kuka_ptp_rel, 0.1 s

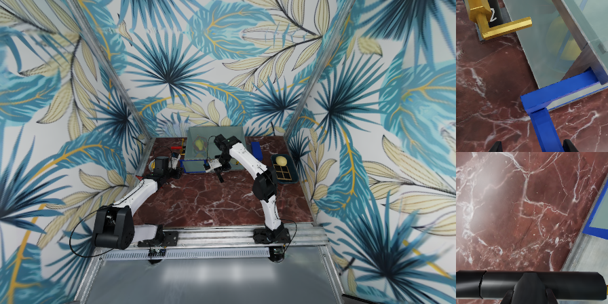R joints 36 122 120 -82 -19 -80, 326 -11 169, -12 34 -94, 90 44 5, 24. L joints -6 77 44 -12 8 7, 366 237 127, 67 -23 -71, -32 -95 1, 47. Camera -105 -34 923, 60 -4 -80, -3 -100 3

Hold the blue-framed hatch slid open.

R: PTP_REL {A1 0.04, A2 -0.02, A3 -0.07, A4 0.06, A5 -0.01, A6 0.04}
R: GRIP(0.0)
